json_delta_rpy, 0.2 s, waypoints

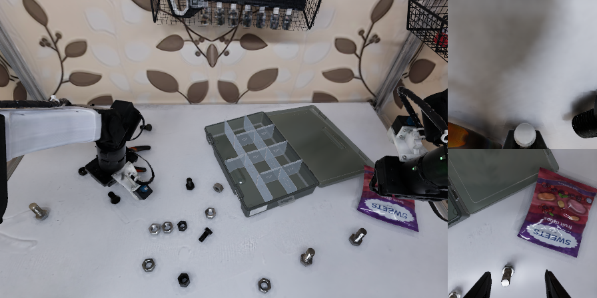R 296 -345 142, 40 -6 -91, -14 -99 0, 49. L 429 260 16, 20 31 -93, -81 58 1, 15. Camera 10 -13 571, 68 -2 -74, -3 -100 0

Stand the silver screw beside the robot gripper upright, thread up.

{"right": {"position": {"x": -0.3, "y": -0.1, "z": -0.5}, "rotation": {"roll": 0.1, "pitch": 0.2, "yaw": 0.0}}, "left": {"position": {"x": -4.2, "y": 0.7, "z": 32.7}, "rotation": {"roll": -0.1, "pitch": 0.0, "yaw": 0.1}, "grip": 0.00}}
